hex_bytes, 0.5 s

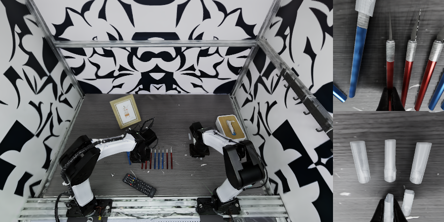R 181 868 371, -1 100 0, 100 1 1, 11. L -125 871 341, 1 100 0, 100 -1 1, 7. Camera 885, 1 78 63, 100 -1 0

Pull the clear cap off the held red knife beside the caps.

8027FC801800800800FFA7F47E78008187EE7FBFFF
